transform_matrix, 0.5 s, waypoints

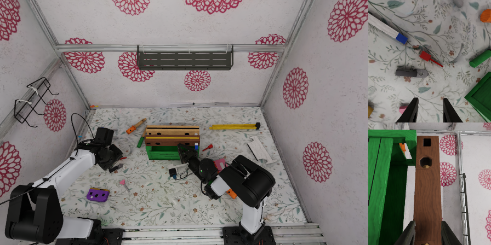R 337 -31 145, 78 62 0, 0 1 100, 35. L 314 276 98, 38 3 -92, 68 -68 26, 34. Camera -117 -51 881, 64 0 -77, -1 -100 -1
right matrix: -0.620 -0.002 0.785 0.337 0.785 0.006 0.620 -0.031 -0.005 1.000 -0.002 0.145; gripper: 0.035
left matrix: 0.622 0.682 0.384 0.314 0.729 -0.683 0.032 0.276 0.284 0.260 -0.923 0.098; gripper: 0.034

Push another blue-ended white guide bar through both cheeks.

right gripper: 0.036
left matrix: 0.280 0.947 0.158 0.303 0.933 -0.307 0.188 0.313 0.227 0.095 -0.969 0.107
